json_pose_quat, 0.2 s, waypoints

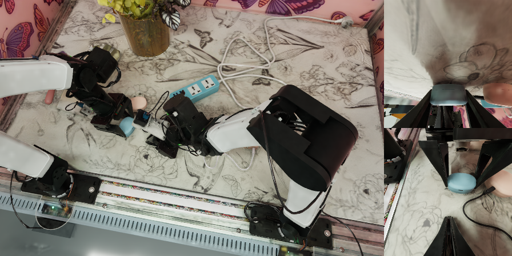R 161 97 16, 1 77 -64, 100 -6 -6, 7. L 192 177 22, -7 -41 -91, 99 -17 0, 57. Camera -102 -69 700, 43 7 -90, 17 -98 0
{"right": {"position": [0.161, 0.097, 0.016], "rotation": [0.308, -0.667, -0.613, -0.290], "gripper": 0.007}, "left": {"position": [0.192, 0.177, 0.022], "rotation": [0.137, 0.746, 0.630, -0.164], "gripper": 0.057}}

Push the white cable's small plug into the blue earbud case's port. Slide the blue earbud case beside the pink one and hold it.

{"right": {"position": [0.182, 0.111, 0.034], "rotation": [0.298, -0.681, -0.570, -0.349], "gripper": 0.000}, "left": {"gripper": 0.017}}
